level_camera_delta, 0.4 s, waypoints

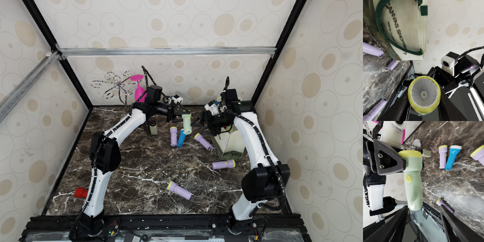R 78 596 459, -74 65 17, 66 75 -2, 62. L 30 607 540, 97 16 -20, 16 -99 1, 44. Camera 878, 1 77 64, 100 -1 0

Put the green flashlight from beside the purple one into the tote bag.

R448513508503499511499 L501498502502502495485
